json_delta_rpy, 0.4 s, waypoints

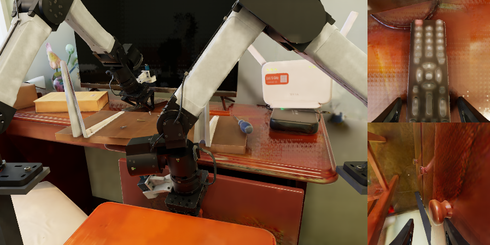R 60 -5 87, 27 -13 -95, 90 -32 30, 41. L 508 176 223, 46 -32 -82, -57 -82 0, 75. Camera -436 -8 464, 95 4 -31, 3 -100 -2

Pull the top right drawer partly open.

{"right": {"position": {"x": -52.6, "y": 18.3, "z": 0.0}, "rotation": {"roll": 5.0, "pitch": 11.9, "yaw": 0.4}}, "left": {"position": {"x": 0.4, "y": -0.1, "z": 1.6}, "rotation": {"roll": 0.2, "pitch": 0.3, "yaw": -0.1}}}
